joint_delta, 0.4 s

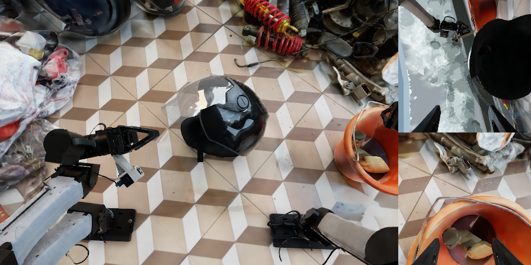R joints -38 80 73 -52 -8 -22, 289 -509 210, 48 -20 -85, -27 -96 7, 64. L joints -5 63 14 57 72 101, 217 130 235, 22 -97 4, 32 3 -95, 60. Camera 57 0 731, 32 2 -95, 3 -100 -2

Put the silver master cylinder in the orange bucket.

R563654650460529452499 L500500500500500500501
